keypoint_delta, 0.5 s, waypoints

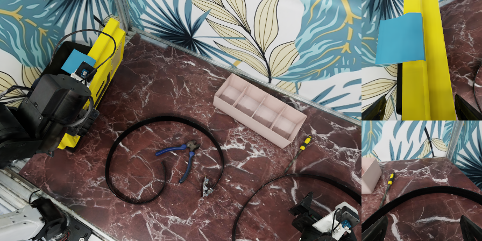R 374 644 44, 65 33 69, 74 -5 -67, 93. L -263 467 272, -19 64 75, 76 58 -30, 88. Camera 748, -1 91 42, 100 1 0

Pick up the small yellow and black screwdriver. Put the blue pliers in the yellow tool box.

R514487539483517493475527520 L517465490482499500494497494
